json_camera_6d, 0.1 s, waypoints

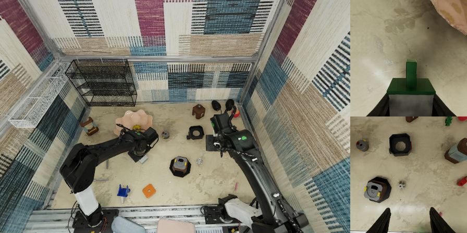R 176 119 729, -2 17 99, 100 -1 2, 54. L -204 214 912, -24 42 88, 67 -58 46, 47. Camera 893, -1 -64 -77
{"right": {"position": [0.176, 0.119, 0.729], "rotation": [-0.016, -0.986, 0.168, 1.000, -0.013, 0.023], "gripper": 0.054}, "left": {"position": [-0.204, 0.214, 0.912], "rotation": [-0.702, -0.697, 0.145, 0.672, -0.581, 0.458], "gripper": 0.047}}

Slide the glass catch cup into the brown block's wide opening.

{"right": {"position": [0.135, 0.107, 0.731], "rotation": [0.178, -0.944, 0.276, 0.953, 0.235, 0.189], "gripper": 0.029}, "left": {"position": [-0.190, 0.196, 0.891], "rotation": [-0.518, -0.854, 0.049, 0.834, -0.491, 0.251], "gripper": 0.036}}
